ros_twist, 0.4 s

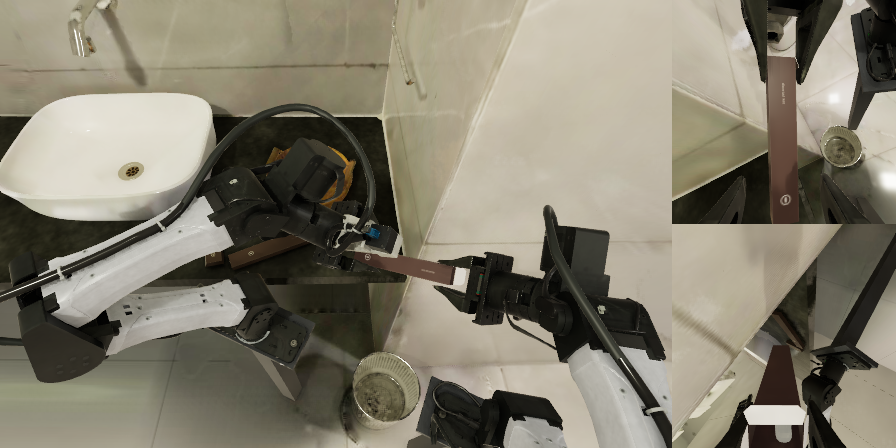R 160 -64 177, 22 78 -58, -81 -18 -55, 36. L 145 49 196, 29 -72 -63, -93 -6 -35, 51. Camera -146 -15 705, 51 24 -83, 41 -91 0

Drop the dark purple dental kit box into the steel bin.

right_twist: {linear: {x: 0.006, y: -0.005, z: 0.002}, angular: {x: 0.02, y: 0.35, z: -0.10}}
right_gripper: {position: 0.025}
left_twist: {linear: {x: 0.004, y: -0.008, z: -0.001}, angular: {x: 0.02, y: 0.01, z: 0.02}}
left_gripper: {position: 0.052}
